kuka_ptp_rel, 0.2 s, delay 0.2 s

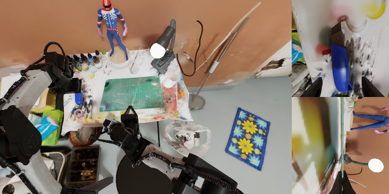R joints 61 130 74 29 51 -71, 378 96 76, 95 11 -29, 28 7 96, 2. L joints 9 128 104 -54 0 2, 471 388 48, 19 2 -98, 13 -99 0, 63. Camera 156 14 712, 41 2 -91, 5 -100 0

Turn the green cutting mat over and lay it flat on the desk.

R: PTP_REL {A1 -0.23, A2 0.41, A3 1.07, A4 -2.49, A5 -0.57, A6 1.46}
R: GRIP(0.0)
L: GRIP(62.6)
